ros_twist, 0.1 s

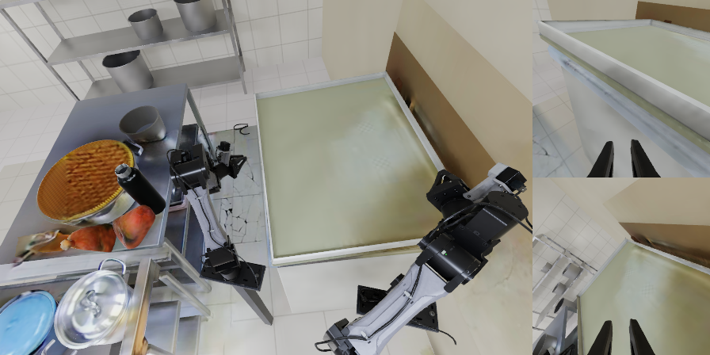R 215 -283 699, 98 3 -21, -12 -73 -67, 17. L 445 341 399, 84 -50 -23, -48 -87 12, 17. Camera -220 -49 1243, 55 25 -80, 24 -96 -14

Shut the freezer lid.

right_twist: {linear: {x: 0.000, y: 0.000, z: 0.000}, angular: {x: 0.00, y: 0.00, z: 0.00}}
right_gripper: {position: 0.018}
left_twist: {linear: {x: -0.014, y: 0.026, z: -0.004}, angular: {x: 0.00, y: 0.00, z: 0.00}}
left_gripper: {position: 0.019}
